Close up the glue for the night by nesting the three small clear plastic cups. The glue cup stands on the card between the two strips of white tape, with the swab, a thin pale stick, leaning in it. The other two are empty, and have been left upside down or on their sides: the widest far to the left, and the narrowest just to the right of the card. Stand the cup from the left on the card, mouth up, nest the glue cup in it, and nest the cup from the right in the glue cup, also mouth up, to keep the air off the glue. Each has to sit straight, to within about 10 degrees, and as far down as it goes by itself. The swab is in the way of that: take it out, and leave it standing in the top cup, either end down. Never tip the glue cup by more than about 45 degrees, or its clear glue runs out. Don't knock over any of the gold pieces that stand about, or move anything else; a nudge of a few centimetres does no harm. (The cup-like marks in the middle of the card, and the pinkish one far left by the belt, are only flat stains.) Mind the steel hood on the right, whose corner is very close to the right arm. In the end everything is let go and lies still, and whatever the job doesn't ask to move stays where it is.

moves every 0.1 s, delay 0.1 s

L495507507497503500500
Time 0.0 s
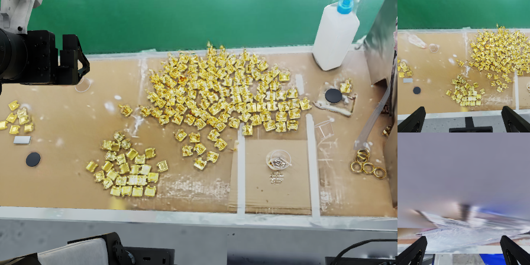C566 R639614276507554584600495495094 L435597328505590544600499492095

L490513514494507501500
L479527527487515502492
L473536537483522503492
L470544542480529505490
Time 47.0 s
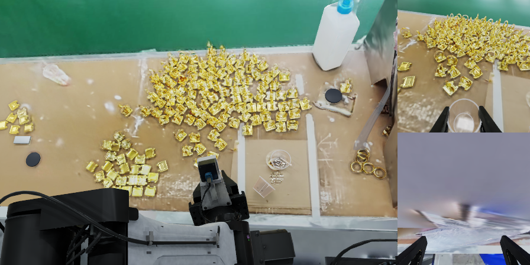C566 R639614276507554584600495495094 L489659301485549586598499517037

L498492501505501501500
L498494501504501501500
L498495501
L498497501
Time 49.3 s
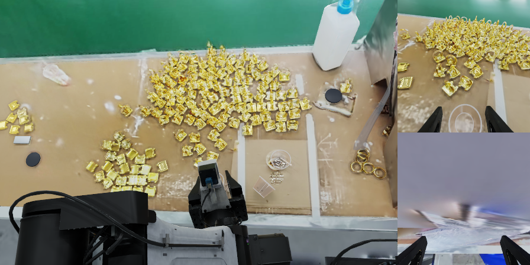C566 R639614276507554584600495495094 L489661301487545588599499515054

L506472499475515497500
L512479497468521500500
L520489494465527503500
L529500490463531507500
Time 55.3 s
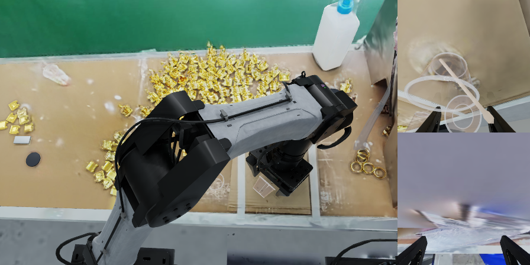C566 R639614276507554584600495495094 L516667297478595478570500428055

L499505500500500500494
L498505500500500500494
L499505500500500500494
L499504500500500500494
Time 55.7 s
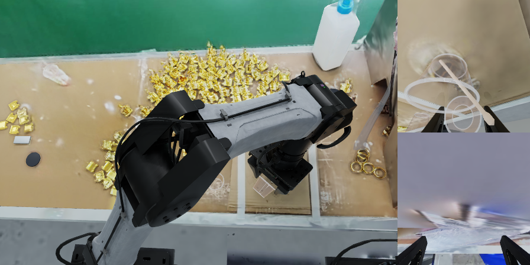C566 R639614276507554584600495495094 L516667297478595478570500428048

L499504500500500500494
L499504500501500500494
L499504500501500500494
L499504500501500500494
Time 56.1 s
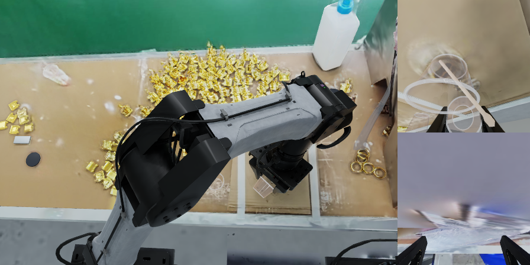C566 R639614276507554584600495495094 L516667297478595478570500428041

L499504500500500500495
L499504500500500500495
L499497500503500497507
L499490500506500494500
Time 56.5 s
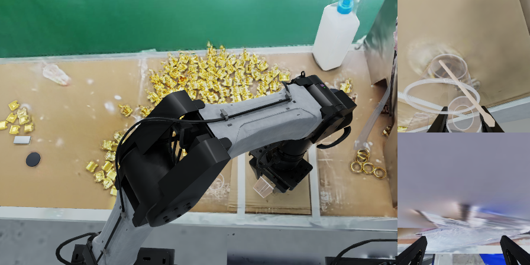C566 R639614276507554584600495495094 L516667297478595478570500428041

L500485501515500486500
L501481502523500479500
L506476506530500472500
L517473511535500466500
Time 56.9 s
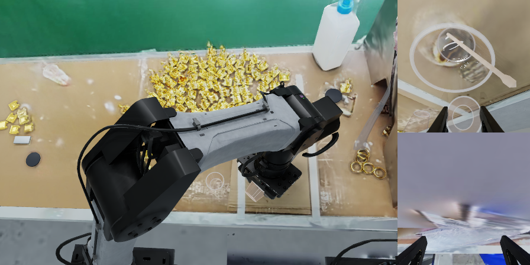C566 R639614276507554584600495495094 L511665294490599489569499428041

L525474514537501464500
L528475515537500463500
L530477513536501462500
L532476511536501461500
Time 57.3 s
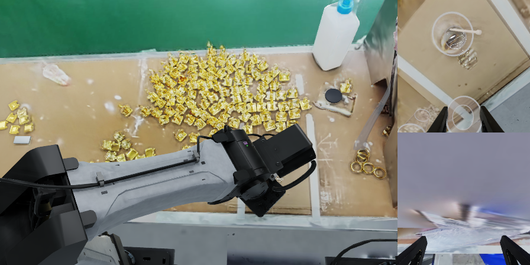C566 R639614276507554584600495495094 L510662292519597517566501425041

L534477510535501459500
L536476509535501458500
L534475512532500460500
L532474514528499461500
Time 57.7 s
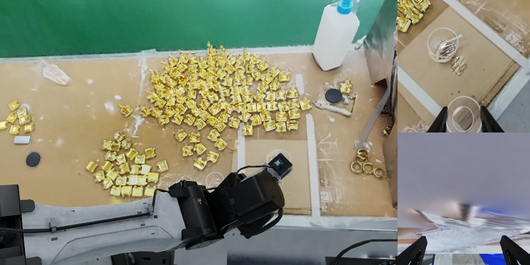C566 R639614276507554584600495495094 L513664291546579541562504422041

L528476513521499468500
L524478510516500474500
L519477507512500481500
L516477505509500485500
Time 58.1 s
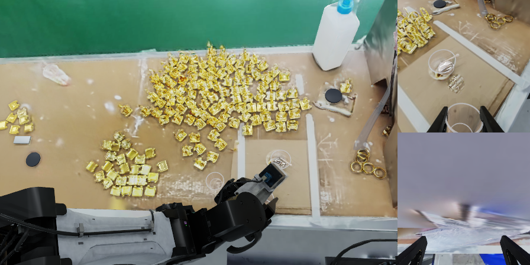C566 R639614276507554584600495495094 L517664292560563550562502422040

L513477504507499488500
L511479504505499490500
L508482503505499491500
L507483503504499492500
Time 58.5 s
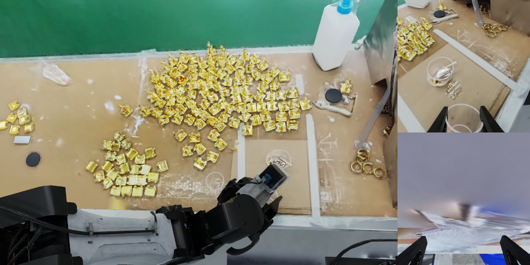C566 R639614276507554584600495495094 L518663293562560550562501422040

L507483503504499492500
L507484503504499492500
L507484503504499492500
L507484503504499492500
L507484503504499492500
L506484503504499493500
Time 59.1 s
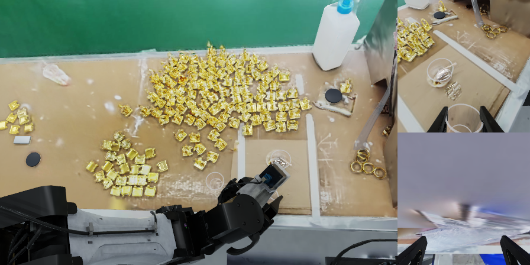C566 R639614276507554584600495495094 L518662293563559551562501422040

L506486502504499493500
L505487502503499494500
L505487502503499494500
L505487502503500494500
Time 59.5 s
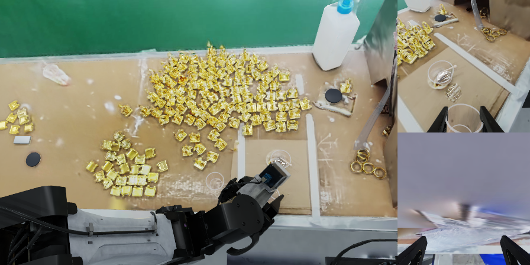C566 R639614276507554584600495495094 L519662293563558551562501422040

L505488502503500494500
L505488502503500494500
L505488501503499494500
L504488501503499495500
L504488501503499495500
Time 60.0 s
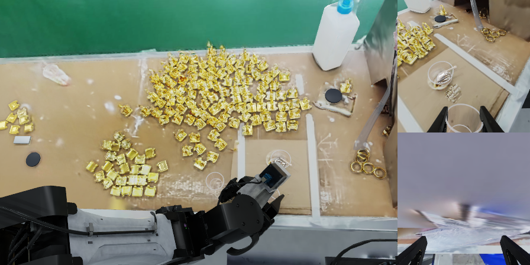C566 R639614276507554584600495495094 L519661293564557552562501422040

L504488502502499494500
L504488502502500494500
L504488502502500494500
L504488502502500494500
L505481501502500494500
L505474501502500494500
L504472501504497493500
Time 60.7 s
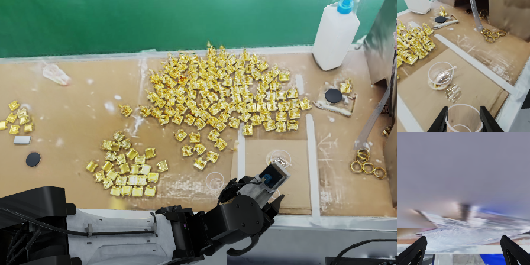C566 R639614276507554584600495495094 L519660293564557552562501422040

L504474502504495493500
L504479502506491493500
L504480504506489491500
L505478506508487489500
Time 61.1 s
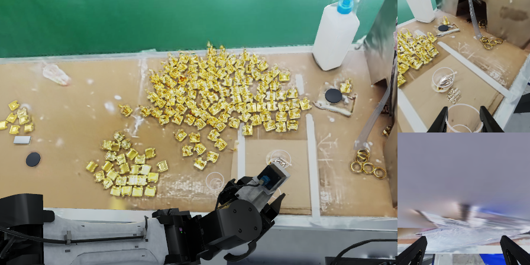C566 R639614276507554584600495495094 L519656292564553555564502423040

L506477509508485488500
L507481510508484487500
L508482511509484487500
L509484511509485486500
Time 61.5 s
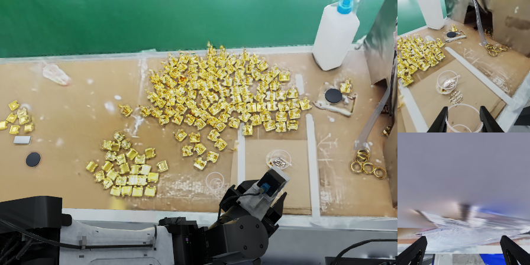C566 R639614276507554584600495495094 L519655293560547565572505430040

L508484510509485485500
L507485508509486484500
L507485507509486484500
L506485506509486485500
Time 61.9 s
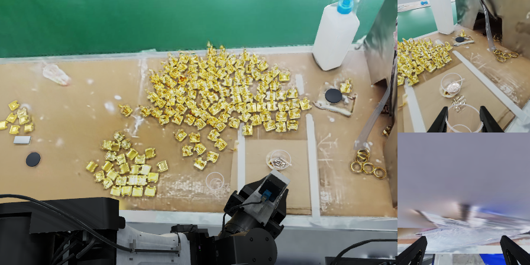C566 R639614276507554584600495495094 L520657294554537576579507440040

L506485506509486485500
L505488505508488486500
L503492504506490487500
L502491503504493489500
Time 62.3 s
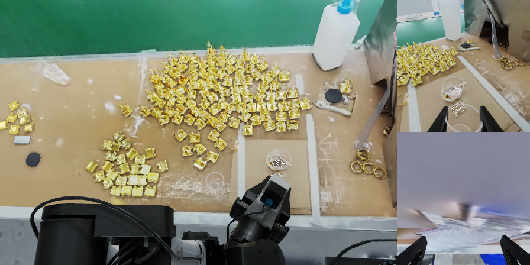C566 R639614276507554584600495495094 L521658295549529582584507447040

L503488502502495490500
L504487501501497491500
L504489501501497492500
L503490500501498493500
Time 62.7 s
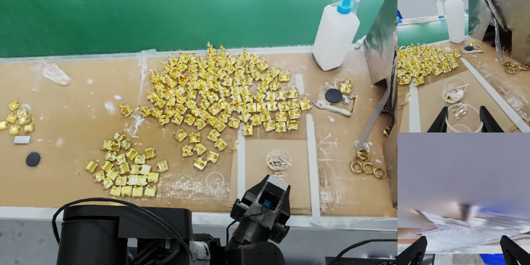C566 R639614276507554584600495495094 L521658296548526584586505450040

L503491500501498494500
L503492500500498495500
L502493500500498495500
L502493500500498495500
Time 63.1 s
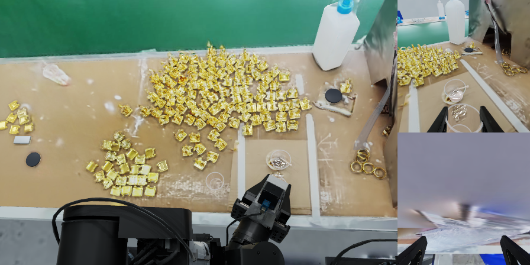C566 R639614276507554584600495495094 L521657296548525584587503450040

L502494500500498496500
L502494500501498496500
L502493500501499496500
L502493500501499496500
L502494500500499496500
L502494500500499496500
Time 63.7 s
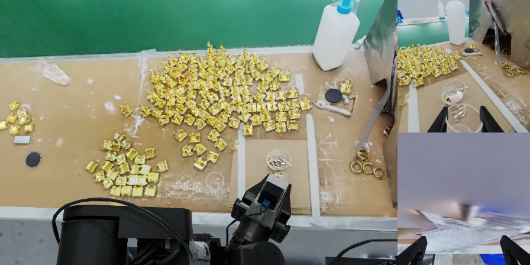C566 R639614276507554584600495495094 L521657296548525584587503450040

L502494500500499496500
L502494500500499496500
L502494500500499496500
L502494500500499496500
L502494500501499497500
L502494500501499497500
L502495500500499497500
L502495500500499496500
L502495499500499496500
L502494500501499497500
L502498499501499497500
L501501499500499497500
L501504498500499497500
L501506498500499497500
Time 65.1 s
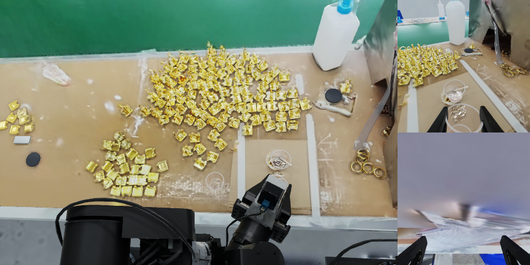C566 R639614276507554584600495495094 L521657296548524584587502450040

L501506498501499497500
L501505498501498496500
L501502499501498496500
L501500499500499496500
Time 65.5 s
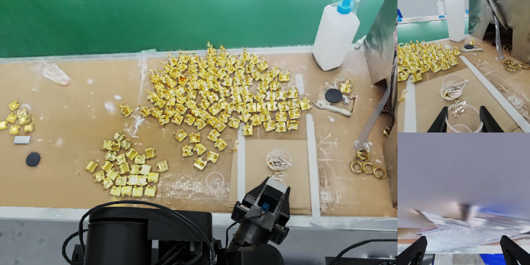C566 R639614276507554584600495495094 L521661295548525584587504450040

L501497500500499495500
L501497500500499496500
L501498500500499497519
L500499500500499497519
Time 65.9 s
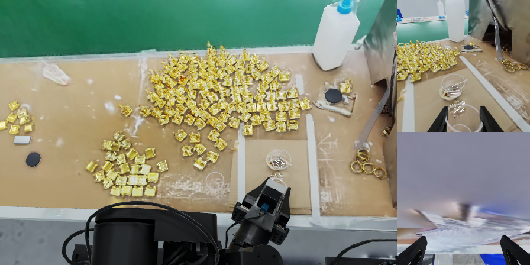C566 R639614276507554584600495495094 L521661295548524584587502450044

L500499500500499497512
hold
hold
hold
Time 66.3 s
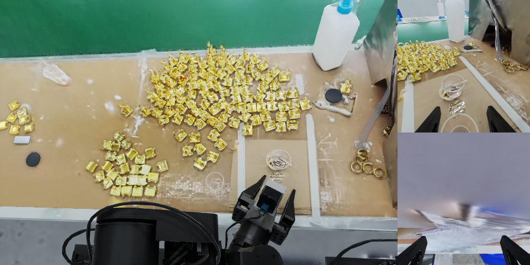C566 R639614276507554584600495495094 L521660295548524584587501450058

L499492500500498499500
L499484500499497500500
L499482499496495502500
L500481499493492502500
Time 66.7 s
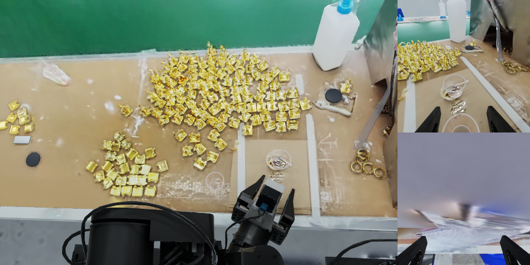C566 R639614276507554584600495495094 L521659295547524585588500452058

L498490500490490506495
L492499500488488510495
L487503501487487513494
L484502502486486513500
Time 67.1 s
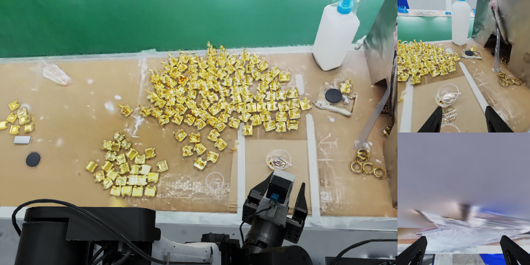C566 R639614276507554584600495495094 L525652295540531586591493460054

L484500503484484513494
L483497505481481512494
L484497508477478511494
L482502511473474511494
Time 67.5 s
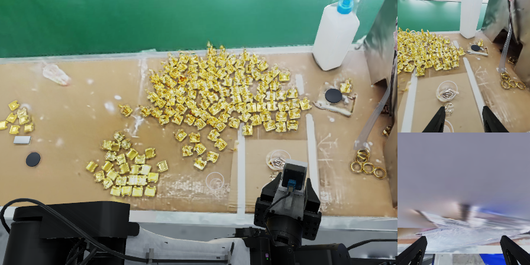C566 R639614276507554584600495495094 L528648296527545585596492474046

L479511513470472512494
L478514511468472512494
L478514508467472509494
L480512506466471506494
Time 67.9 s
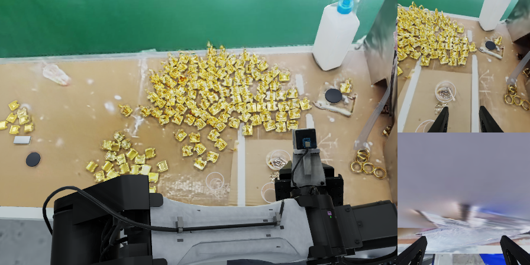C566 R639614276507554584600495495094 L531648303502569572599490506037

L481512503466472503494
L483513501467472501494
L481515495470476500494
L482516490473479499494
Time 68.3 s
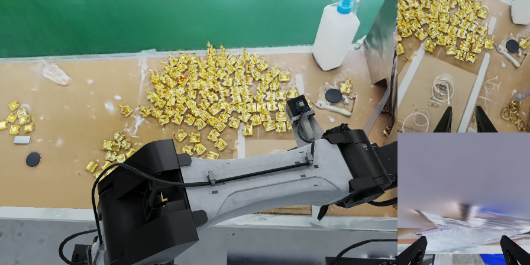C566 R639614276507554584600495495094 L532650308491585552594490533030

L482516486479486501494
L485514486484490502494
L488509488489494503494
L488505491492496504500
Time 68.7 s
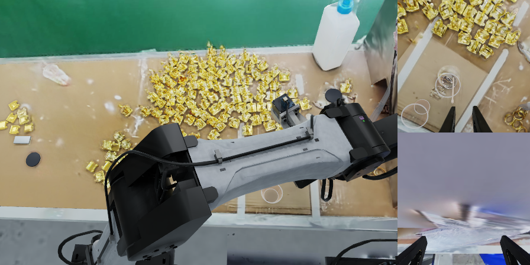C566 R639614276507554584600495495094 L531654307488593535588493547022

L487502494494498505500
L487500495495498505500
L487500496496498505500
L487500496496498505500
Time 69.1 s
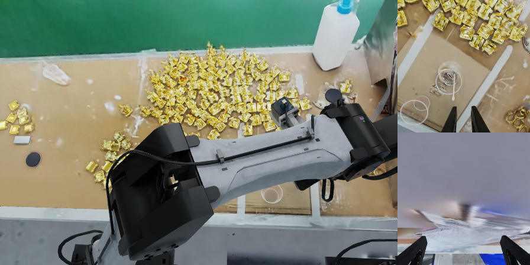C566 R639614276507554584600495495094 L531655306489594532587494548020

L486500496496499505500
L486500497496499506500
L486500497496499506500
L486500497496499506500
L487500497496499506500
L487500497496499505500
L488500497497499505500
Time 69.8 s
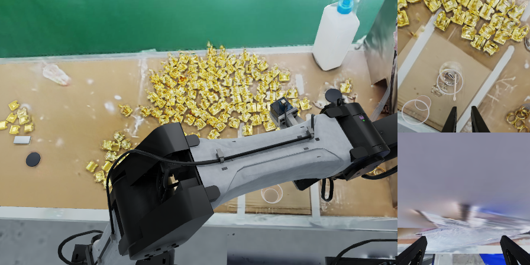C566 R639614276507554584600495495094 L530655306488594532587495549020

L489500496497499504500
L490500496497500504500
L490500496497500504500
L490500496497500504500
L490500496497500504500
L490500496497500504500
L490499497498499504500
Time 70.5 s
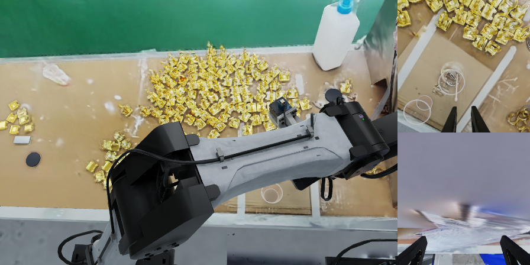C566 R639614276507554584600495495094 L530655306487594531587496549020

L492499498499499503500
L495499499
L497499500
L498499500
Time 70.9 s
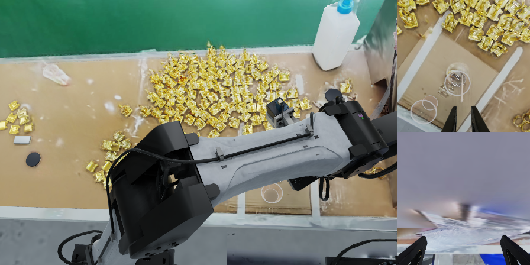C566 R639614276507554584600495495094 L528655306485594529587499549019

hold
L498505501
L498511503
L498516503
L499520503
L501518502
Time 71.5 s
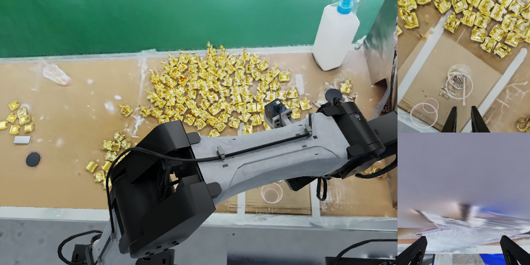C566 R639614276507554584600495495094 L527657306484594529587500550019

L502515502
L503510502
L502506502
L501505501
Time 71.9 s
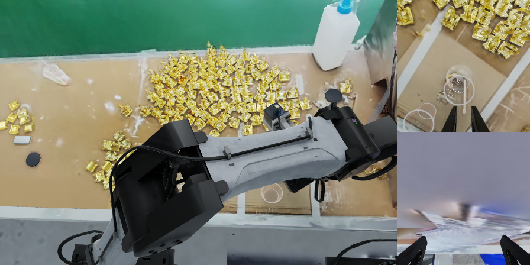C566 R639614276507554584600495495094 L527660306484594529587499550019

L500505501
L500505501
L500505500
L500504500
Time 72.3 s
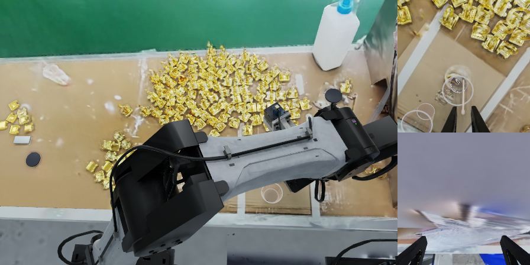C566 R639614276507554584600495495094 L527661306484594529587499550019

L500503501
hold
hold
L500501500500500501495
L500501500500500501495
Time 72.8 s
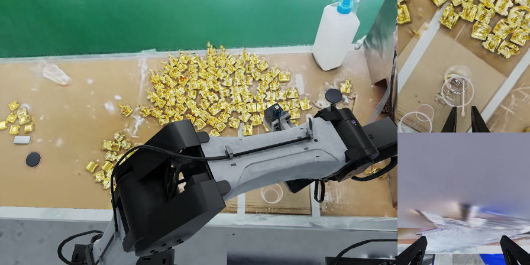C566 R639614276507554584600495495094 L527662306484594529587499550018

L500501500500500501495
L500499501500500500495
L500498501500500500495
L500498501500500500495
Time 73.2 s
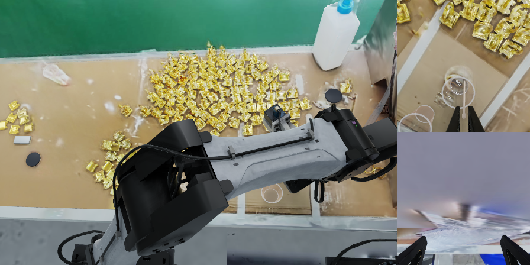C566 R639614276507554584600495495094 L527662306483594529587500550011

L501498500500500500495
L501498500500500500495
L501498500
L501498500
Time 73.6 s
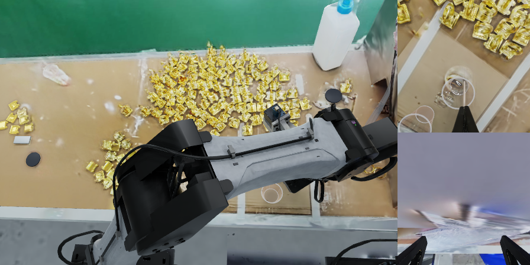C566 R639614276507554584600495495094 L527662306483594529586500550003

L501498500
L501498500
L500487500500500500508
L500475500
L491462497
L481453494500499500500
L460458488500497500500
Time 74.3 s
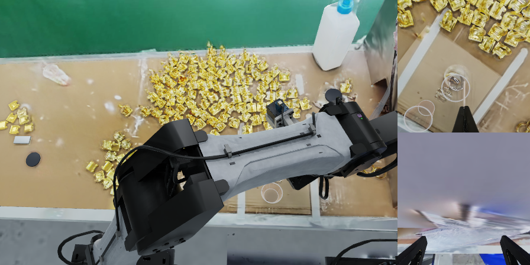C566 R639614276507554584600495495094 L527658306483594529586500550003

L447462486501495499500
L437475483496497495500
L438486483491499492500
L444493483485502487500
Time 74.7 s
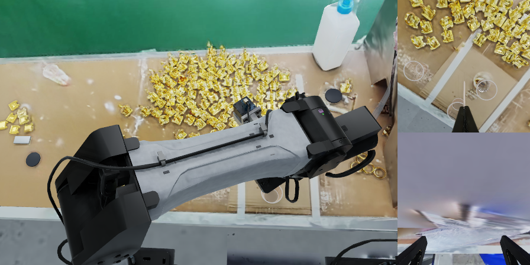C566 R639614276507554584600495495094 L511649303481595526584502554003

L453494484482506483500
L465497484482508482500
L474500484484509483500
L489506487488509486500
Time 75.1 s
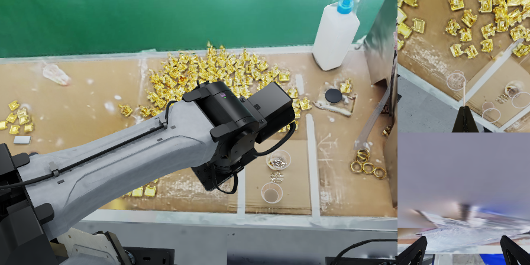C566 R639614276507554584600495495094 L490648299493600506584503555003

L498510490491509489500
L505506495496507491500
L506502497499506493500
L506499499500504495500
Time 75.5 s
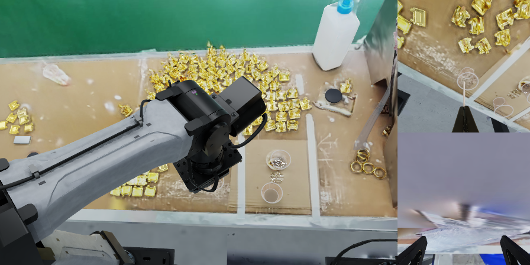C566 R639614276507554584600495495094 L488650297498600497586503550003

L504498499501503496500
L503498499501502496500
L502498500501501497500
L502498500501501497500
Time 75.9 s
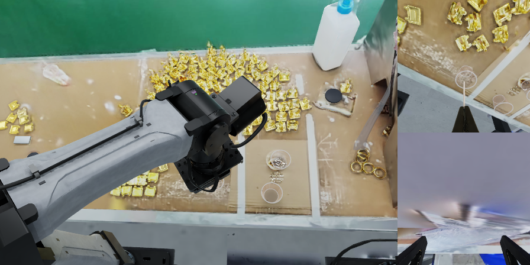C566 R639614276507554584600495495094 L489650297499600496587502549003

L502498500502501497500
L502498500502501497500
L502498500502501497500
L502498500502501497500
L502498500501501497500
L501498500501501497500
L501498500
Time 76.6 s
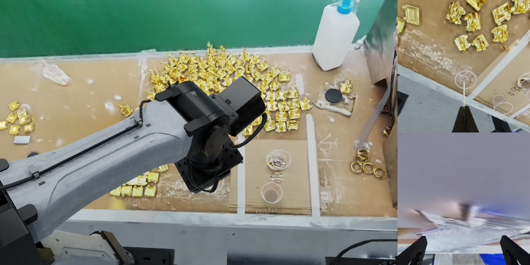C566 R639614276507554584600495495094 L489651297500600497588502548003

L501498500
L501498500
L501498500
L500498500
L500498500
L500498500
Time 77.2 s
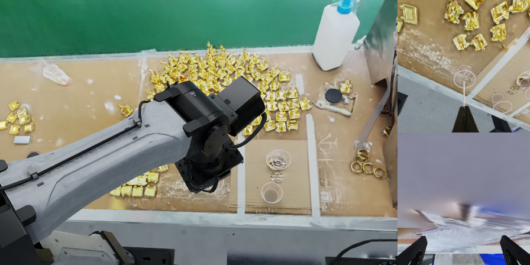C566 R639614276507554584600495495094 L490650297501600497588500548003

hold
hold
L501507500
L501516501
L501522501
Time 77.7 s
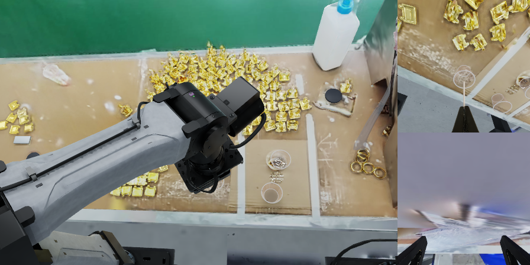C566 R639614276507554584600495495094 L489651297502600497588500548003

L503524502
L504520503
L504517504
L504512503
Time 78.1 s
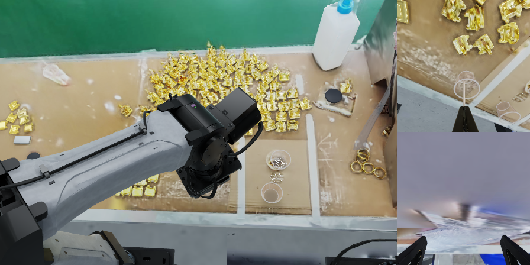C566 R639614276507554584600495495094 L489657297502600497588499548003

L503508502
L501506501500500501514
L500505500499500501512
L499505499499500501507
